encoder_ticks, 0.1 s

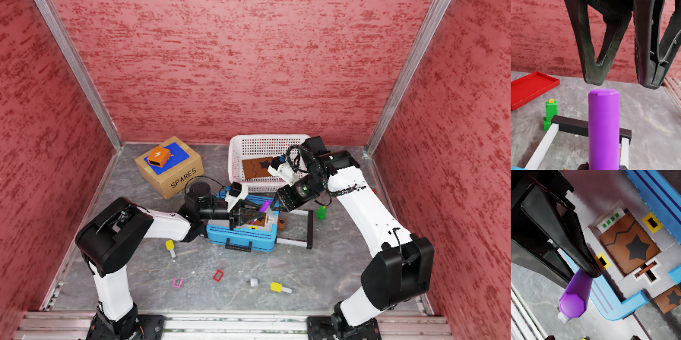R joints 18 89 87 -71 -32 -18, 284 -119 230, 7 57 -82, 66 -64 -39, 39. L joints -34 108 47 56 54 -2, 289 -64 180, 2 -100 -5, -99 -3 10, 14. Camera -135 -45 882, 64 -1 -77, 1 -100 1
2252,3066,3035,1243,1687,1848,39,1658,3279,2587,2690,2658,2020,14

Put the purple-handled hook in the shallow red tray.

2252,3066,3035,1243,1687,1848,39,1651,3300,2598,2658,2669,2035,0
